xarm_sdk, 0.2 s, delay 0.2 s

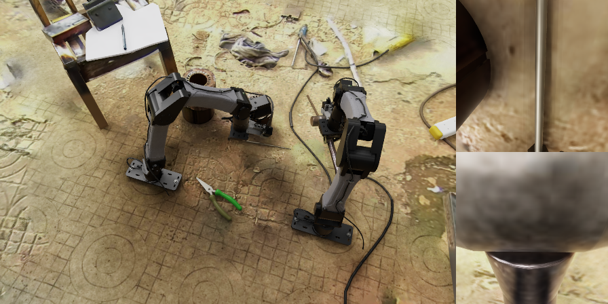R 299 -262 95, -1 0 -100, 42 -91 -1, 25. L 243 56 56, 20 4 -98, -97 -14 -20, 29. Camera -460 -131 1135, 49 16 -86, 32 -95 0
right.set_servo_cartesian([298.9, -261.9, 94.7, -179.5, 0.5, 24.9])
right.set_gripper_position(227)
left.set_servo_cartesian([243.3, 55.9, 56.5, -168.5, 0.8, -81.6])
left.set_gripper_position(267)

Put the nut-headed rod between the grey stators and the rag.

right.set_servo_cartesian([298.8, -261.9, 94.7, -179.4, 0.6, 24.9])
right.set_gripper_position(0)
left.set_servo_cartesian([249.4, 52.9, 29.1, -166.9, 0.6, -82.4])
left.set_gripper_position(278)
